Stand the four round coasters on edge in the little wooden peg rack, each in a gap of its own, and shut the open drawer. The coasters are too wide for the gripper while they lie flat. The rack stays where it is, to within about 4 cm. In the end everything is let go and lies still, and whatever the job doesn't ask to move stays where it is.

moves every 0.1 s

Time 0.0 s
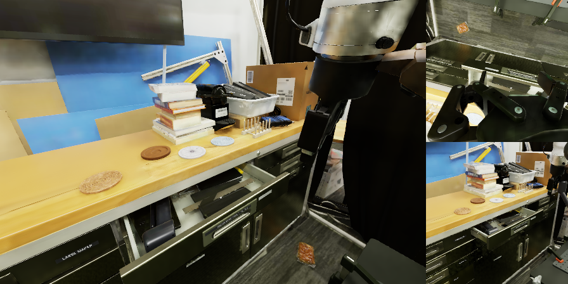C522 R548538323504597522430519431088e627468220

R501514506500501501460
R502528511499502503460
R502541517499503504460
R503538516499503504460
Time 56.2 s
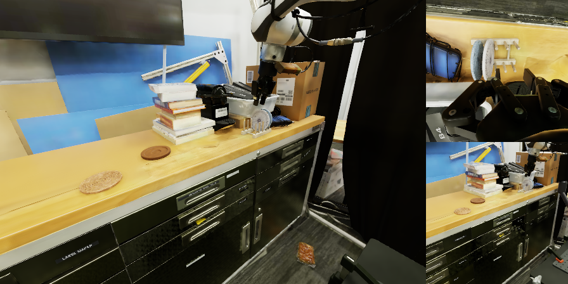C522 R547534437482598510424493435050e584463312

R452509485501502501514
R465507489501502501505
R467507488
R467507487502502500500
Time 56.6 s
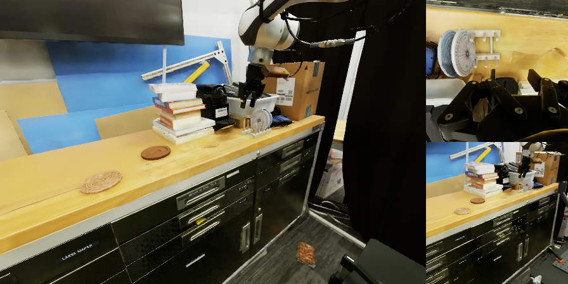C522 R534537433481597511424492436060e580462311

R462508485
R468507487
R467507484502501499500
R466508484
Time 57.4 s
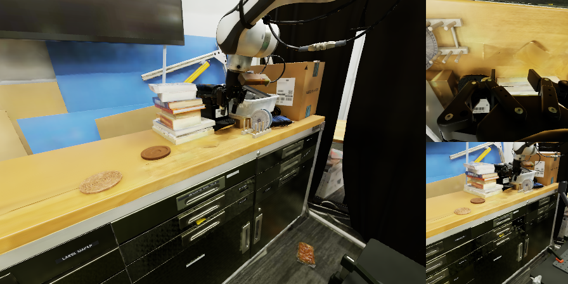C522 R513541424480597515423494437060e576460306

R464510479503502500500
R471508482
R470509480
R469508480502502499500
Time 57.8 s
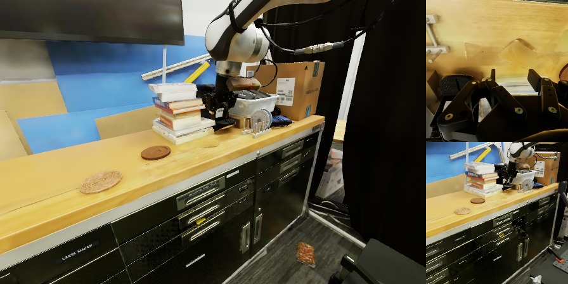C522 R503544418480597517422495437060e574459304

R465509479502502499500
R471508483
R469509482502502500500
R468509482502502500500
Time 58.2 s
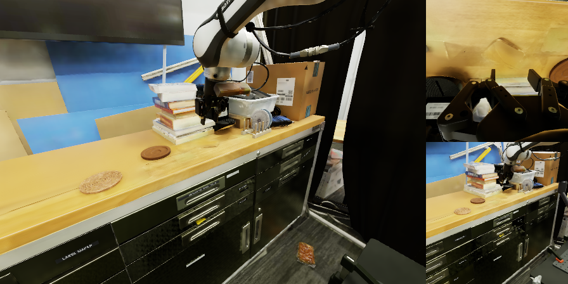C522 R493546411480596519422496438060e571459302

R464510480503502500500
R470508483
R468508483
R467509483502502500500
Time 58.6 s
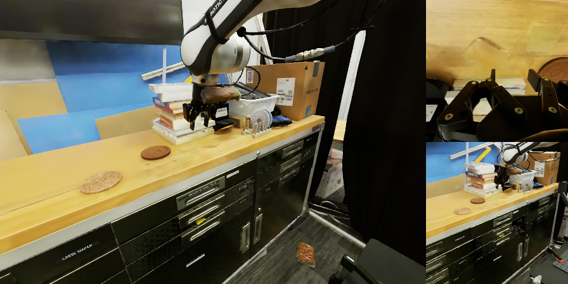C522 R483548405480596521421497438060e569459300

R463510482502502500500
R469509486
R465511488502502500500
R462513492
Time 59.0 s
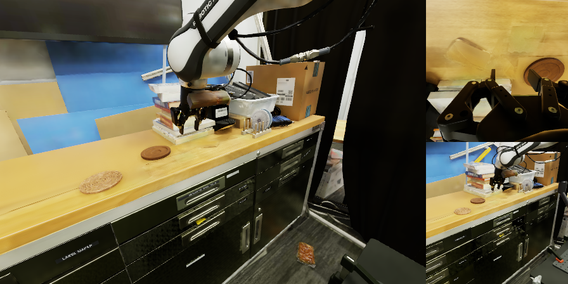C522 R474550398480595523421498439060e566459299

R457515493502502500500
R450517498
R446517505502502501500
R446516512502502501500
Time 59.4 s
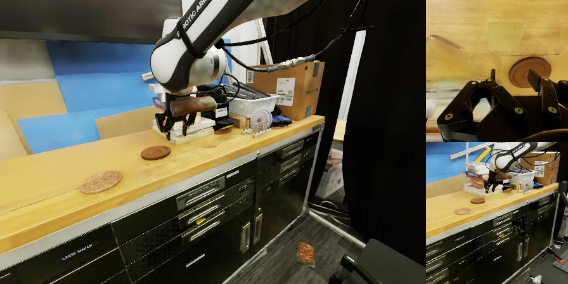C522 R463553393480595524421499439060e561462300

R446516521
R446517528
R448516531501502499500
R460515528501503498500
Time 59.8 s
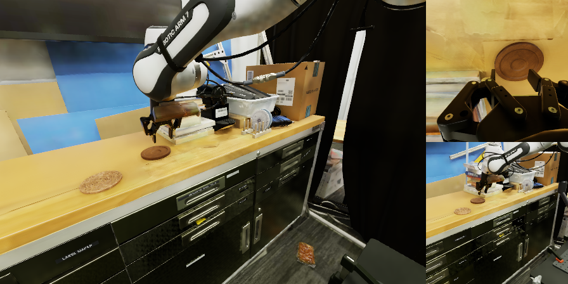C522 R449556396478594526421498439060e554469304

R465514527500503498500
R470512525500503498500
R473511523500503498500
R477510521500503498500
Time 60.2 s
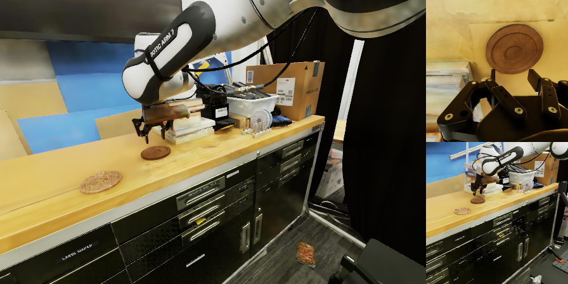C522 R441558400477594527420498439060e548477308

R480511519500502497500
R484510517499502497500
R486510516499503497500
R488509515499503498500
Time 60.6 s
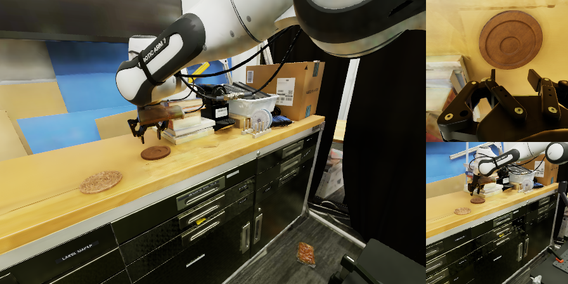C522 R437558402478594527420499440060e544482310

R489509515500503498500
R490510514500502498500
R493510512499502497500
R496509510499502497500
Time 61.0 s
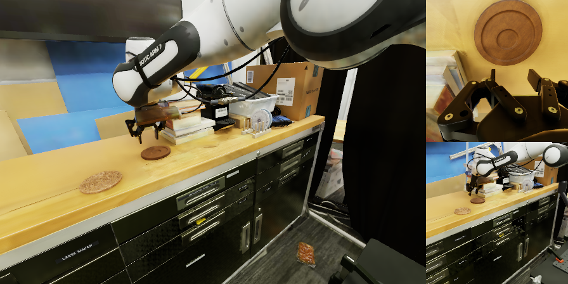C522 R434559404477593528420499440060e542486311

R499508509499502497500
R500508509499502497500
R501508508499502497500
R502508508499502497500
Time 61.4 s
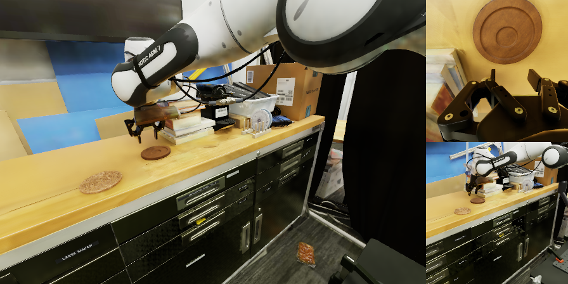C522 R433559404477593528420499440060e541487312

R502508507499502497500
R502508507499502497500
R502508507499502497500
R502509507499502497500
R503509507499502497500
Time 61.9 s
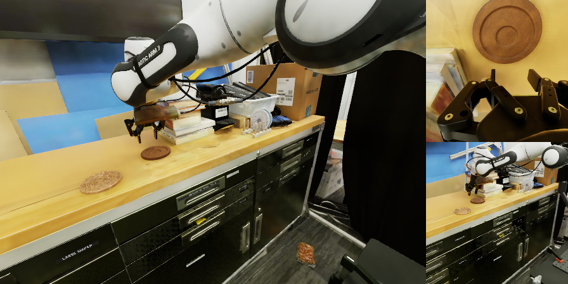C522 R433559404478593528420499440060e541488312

R503509507499502497500
R503509507499502497500
R503508506499502498500
R500513511499502498500
R498517516499502498500
R496521520499502498500
R495524522499502497500
R496525520499502497500
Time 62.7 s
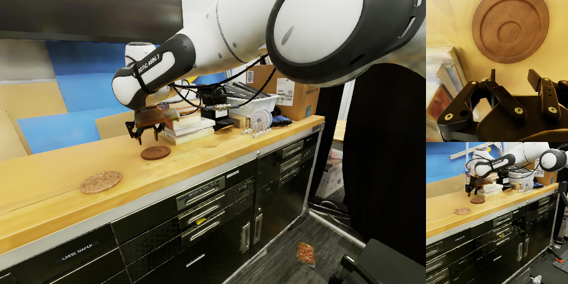C522 R432562407478594528420499441060e539492313

R497524516
R499523512
R501522509
R510516497
